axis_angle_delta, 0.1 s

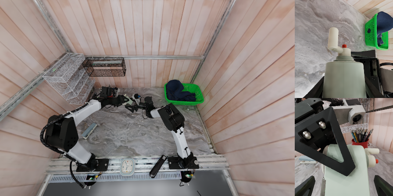R 421 88 148, 26 97 -1, 96 -25 -15, 94. L 428 113 164, 44 -64 -63, -6 -72 69, 54. Camera -46 -59 799, 62 -1 -78, -2 -100 0

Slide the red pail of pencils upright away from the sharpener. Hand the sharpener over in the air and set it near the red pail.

right position: -1.3 -2.3 -0.3; rotation: -0.93 0.15 0.34 1.6; gripper: 9.5
left position: -0.2 2.5 0.8; rotation: 0.94 -0.34 -0.10 6.1; gripper: 1.3
